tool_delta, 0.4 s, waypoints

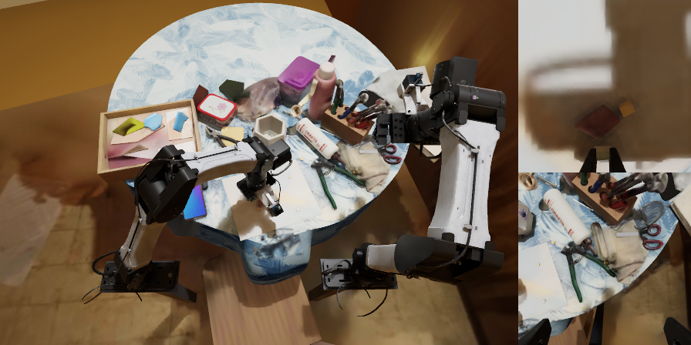R 334 556 405, -3 90 44, 100 2 2, 95. L -3 834 368, -2 100 -1, -82 -2 -57, 12. Camera 857, 1 88 48, 100 -1 0

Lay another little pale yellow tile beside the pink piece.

R500500500 L500498505500500500488
